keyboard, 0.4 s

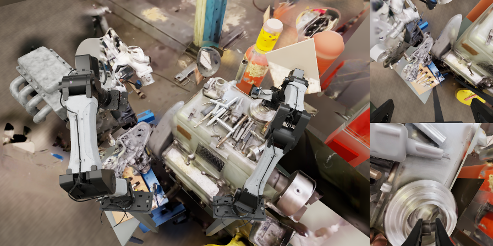R 396 845 633, -25 89 37, 29 -30 91, 17. L -252 639 470, 4 90 44, 100 -1 -8, 95. Camera 952, 1 85 52, 100 -1 0

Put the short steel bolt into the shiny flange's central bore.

R> d6 f12 w7 i1 q1 x7
